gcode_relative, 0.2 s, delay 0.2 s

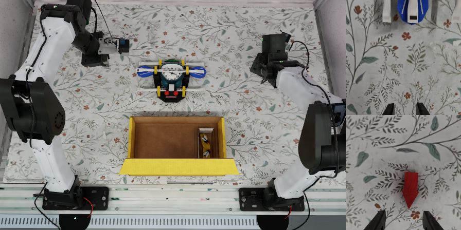R 442 -319 58, 52 -25 -81, -44 -90 0, 45. L 428 223 112, 7 -26 -96, -100 -3 -7, 22. Camera -6 11 867, 31 -1 -95, 1 -100 1

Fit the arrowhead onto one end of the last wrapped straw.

T1 G91 G1 X-0.2 Y-1.2 Z-2.8 A-0.1 B-0.1 C-0.5 S44.7
T2 G91 G1 X0.0 Y0.0 Z0.0 A0.0 B0.0 C0.0 S22.3
